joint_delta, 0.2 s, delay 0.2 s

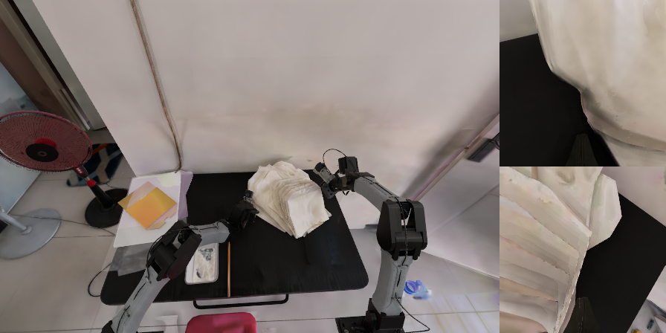R joints -2 121 94 -31 -19 -35, 524 -355 99, 50 30 -81, 60 -79 8, 2. L joints -44 146 97 18 -20 -10, 500 -19 15, 82 -31 -49, -38 -93 -4, 2. Camera -74 16 894, 69 -5 -73, -6 -100 1

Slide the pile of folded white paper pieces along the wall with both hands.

R563505475516505567499 L526415390559557522501
